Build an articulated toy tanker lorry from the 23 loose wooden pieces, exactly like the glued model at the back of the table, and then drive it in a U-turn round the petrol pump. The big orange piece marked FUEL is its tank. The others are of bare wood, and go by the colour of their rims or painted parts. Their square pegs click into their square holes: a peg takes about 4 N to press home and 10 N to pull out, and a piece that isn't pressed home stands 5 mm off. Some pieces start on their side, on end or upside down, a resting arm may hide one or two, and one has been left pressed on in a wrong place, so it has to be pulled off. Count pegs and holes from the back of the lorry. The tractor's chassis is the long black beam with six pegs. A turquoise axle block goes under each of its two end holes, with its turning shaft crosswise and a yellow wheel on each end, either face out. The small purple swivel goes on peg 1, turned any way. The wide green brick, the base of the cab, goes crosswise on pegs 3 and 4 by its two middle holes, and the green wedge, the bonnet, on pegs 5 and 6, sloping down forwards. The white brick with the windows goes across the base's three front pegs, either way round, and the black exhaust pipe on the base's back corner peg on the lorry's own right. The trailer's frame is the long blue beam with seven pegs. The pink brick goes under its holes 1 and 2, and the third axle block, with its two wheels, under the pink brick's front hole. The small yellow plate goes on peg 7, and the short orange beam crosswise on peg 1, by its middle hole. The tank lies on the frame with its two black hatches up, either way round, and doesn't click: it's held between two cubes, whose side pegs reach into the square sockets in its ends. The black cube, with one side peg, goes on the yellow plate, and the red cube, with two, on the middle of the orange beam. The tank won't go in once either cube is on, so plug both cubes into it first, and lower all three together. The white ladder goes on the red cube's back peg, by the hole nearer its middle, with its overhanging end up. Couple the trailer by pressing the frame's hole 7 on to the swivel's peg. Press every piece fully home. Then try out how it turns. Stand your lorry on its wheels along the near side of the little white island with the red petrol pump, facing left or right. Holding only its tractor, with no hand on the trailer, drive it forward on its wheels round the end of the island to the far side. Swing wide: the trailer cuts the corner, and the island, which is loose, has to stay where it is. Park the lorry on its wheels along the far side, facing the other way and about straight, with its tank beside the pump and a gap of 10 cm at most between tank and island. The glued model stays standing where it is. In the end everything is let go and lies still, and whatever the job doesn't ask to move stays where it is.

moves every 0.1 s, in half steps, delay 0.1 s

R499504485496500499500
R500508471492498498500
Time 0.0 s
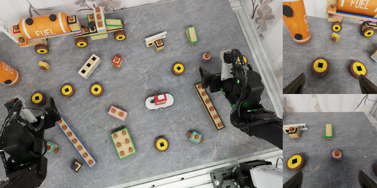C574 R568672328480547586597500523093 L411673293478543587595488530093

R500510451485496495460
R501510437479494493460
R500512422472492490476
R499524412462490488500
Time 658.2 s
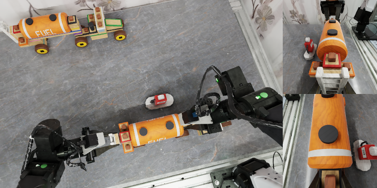C574 R535662274431571485480502598031 L482661262594527521523498403031

R475476493498494518490 L519488498505506495490
R475476493498494518490 L515488497503506495490
R477476493498494518490 L513490497503506495490
R481480494499496514490 L509492498503504497490
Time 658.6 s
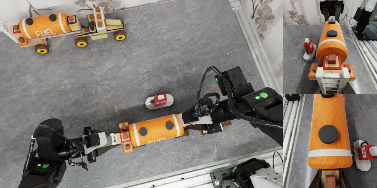C574 R535662274431571485480502598031 L483661262594527521522499403031

R484484497500496510490 L507494497
R488490497500498508490 L502496498502502498490
R490490498501498506490 L502496498
R494494499499498504490 L500498498500500500490
R498498502500500500490 L498500500
R500500502 L496502499498498500490
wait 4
L498502500500498500517
L498502498500498500517
L498502498500500500515
hold
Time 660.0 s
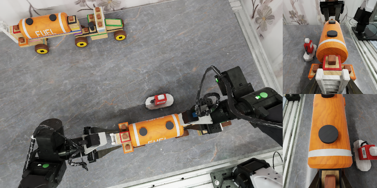C574 R535662274431571485480502598031 L483661262594527521522498403046

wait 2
L495496497
L488488497
L480478496
L475468495
L477462495
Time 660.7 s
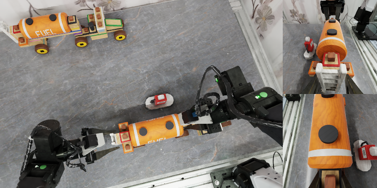C574 R535662274431571484480502598031 L481660261594527522524498403046

L479462493
L488474491
L493484492
L499488494
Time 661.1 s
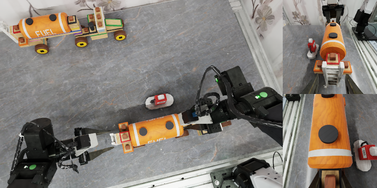C574 R535662274431571484480502598031 L478656261593528522524499403046

L500486500
L500484502
L499484504
L499486504
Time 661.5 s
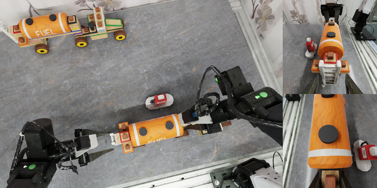C574 R535662274431571484480502598031 L478656260594528521523498403046

L500490502
L500496500
hold
hold
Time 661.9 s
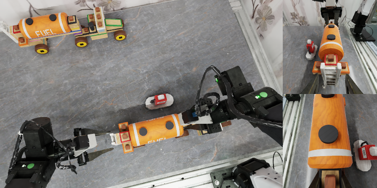C574 R535662274431571484480502598031 L478655260594527521522498402046

hold
R500500500502500500517
R500500500502500500517
R500500500502500500515
R496496499
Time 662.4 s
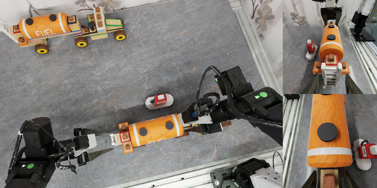C574 R535662274432572485481502598046 L478655260594527521522498402046

R496494499
R496494499
R498488500
R502480498
R508468500
R512456501
R514448503
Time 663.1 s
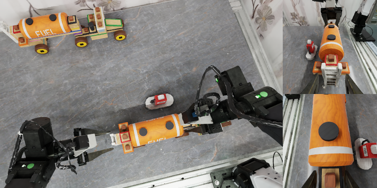C574 R536662274433572484481503598046 L478655260594527521522498402046

R512448501
R509462496
R504472493
R500480492499496506500
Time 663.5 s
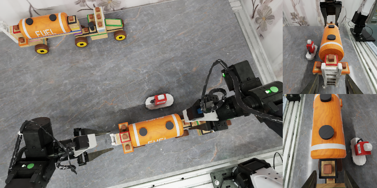C574 R538657275433572485481503598046 L478655260594527521522498402046

R499480496
R496480499501498506500
R496480499501498506500
R496484499
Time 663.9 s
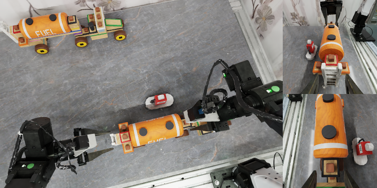C574 R538656275433572484480503598046 L478655260594527521522498402046

R498490498
R498494498
hold
hold
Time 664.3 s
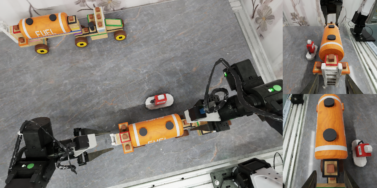C574 R538655274431571483480503598046 L478655260594527521522498402046

hold
hold
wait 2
R503494503498504498500 L488490499498496502500
R507488504495508495500 L478482499495492505500
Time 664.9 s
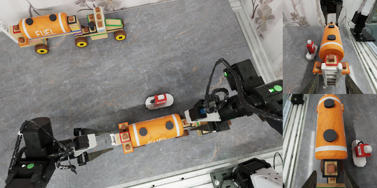C574 R538654274431571484480503598046 L478655260594527521522499403046

R512482503488516491500 L460476497488484510500
R516482501482522488500 L450480495481480512500
R520484500475530482500 L440492493470472516500
R525486499470536477500 L435502490463468519500
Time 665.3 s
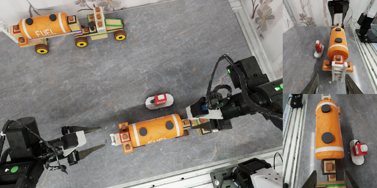C574 R538650275431571485485506599046 L471648263591529530531500405046

R529490500467540474500 L435508488459464520500
R533494501465544472500 L437510489459462520500
R535500501463546472500 L441510489459460520500
R535504501464546470500 L440512491457458519500
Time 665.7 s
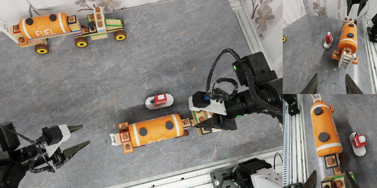C574 R541647276434574487503520598046 L460645264581541543549493413046

R536506502466548470500 L442510496457454517500
R536508504467548471500 L439512497458452515500
R536510504467548471500 L440512495460450514500
R536510506469548473500 L439510497460450514500
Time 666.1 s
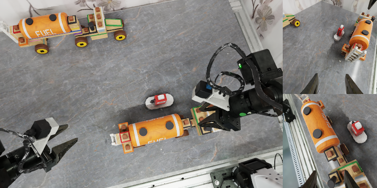C574 R545646276439579488526534591046 L451643265566554552568487428046

R536510506469550473500 L439508497462450514500
R535512508471550473500 L437508499465448513500
R533512507471550473500 L435508498465446513500
R533512507473550472500 L435508498466444513500
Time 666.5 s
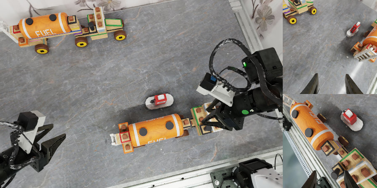C574 R548646276445583490548542577046 L442642266549565558583484447046

R533514507473552472500 L433504498468444514500
R535514508473552472500 L431506497470444514500
R535514510475552474500 L429504497471442512500
R535514510477552475500 L427504499471442512500
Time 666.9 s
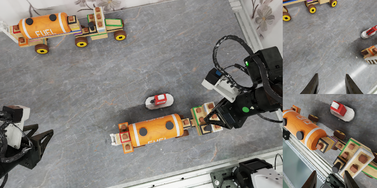C574 R552646277450586491568545558046 L433639267530574561595486471046

R533516509479550475500 L427506499473444513500
R531516509481546475500 L433510498475450511500
R527514510484540478500 L440512495478456509500
R523512509490528481500 L457514493482468506500
